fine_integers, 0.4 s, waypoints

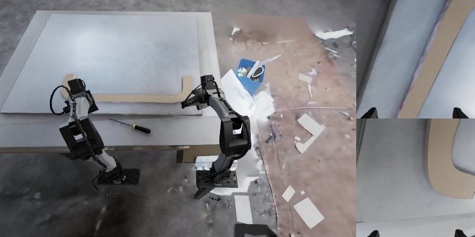R 408 -144 115, 46 26 -85, 78 33 53, 67. L 366 437 120, 48 26 -84, 74 40 54, 67. Camera -181 -32 989, 47 -1 -88, 2 -100 2
40793,-14355,11468,15211,23491,7130,6719,36643,43742,11973,14074,23740,6994,6748

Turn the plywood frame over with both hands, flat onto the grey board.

41376,-14253,13547,14781,23143,7725,6773,36943,43853,13500,14632,23183,7602,6784
